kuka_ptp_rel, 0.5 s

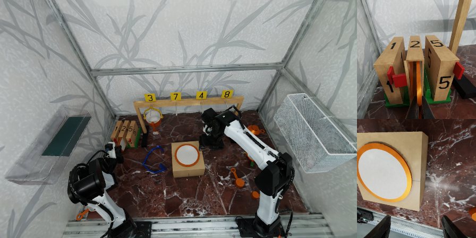R joints 30 112 111 -83 -12 27, 321 -82 181, -3 23 -97, 6 -97 -23, 63. L joints 31 111 28 72 36 7, 404 427 88, 98 -11 -15, -11 -99 -1, 5. Camera -54 50 869, 65 1 -76, -2 -100 -3

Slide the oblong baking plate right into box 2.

R: GRIP(64.0)
L: PTP_REL {A1 -2.39, A2 2.20, A3 4.00, A4 -1.52, A5 -2.35, A6 -0.52}
L: GRIP(0.0)
